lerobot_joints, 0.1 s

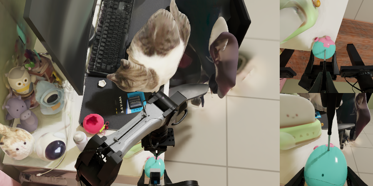R joints 92 115 33 -32 70 114, 154 -54 14, 94 -11 -32, -12 -99 0, 69. L joints -50 121 104 -86 12 -45, 200 -64 110, -29 3 -96, -8 -100 -1, 8. Camera -115 27 1219, 43 -5 -90, -11 -99 0
{"right_j1.pos": 91.5, "right_j2.pos": 114.8, "right_j3.pos": 33.2, "right_j4.pos": -32.0, "right_j5.pos": 70.0, "right_j6.pos": 114.2, "right_grip.pos": 73, "left_j1.pos": -50.0, "left_j2.pos": 120.6, "left_j3.pos": 104.0, "left_j4.pos": -86.1, "left_j5.pos": 11.8, "left_j6.pos": -44.8, "left_grip.pos": 9}

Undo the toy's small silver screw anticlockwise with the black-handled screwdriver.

{"right_j1.pos": 91.5, "right_j2.pos": 114.8, "right_j3.pos": 33.2, "right_j4.pos": -32.0, "right_j5.pos": 70.0, "right_j6.pos": 114.2, "right_grip.pos": 66, "left_j1.pos": -49.2, "left_j2.pos": 119.0, "left_j3.pos": 99.3, "left_j4.pos": -81.6, "left_j5.pos": 13.2, "left_j6.pos": -55.4, "left_grip.pos": 0}
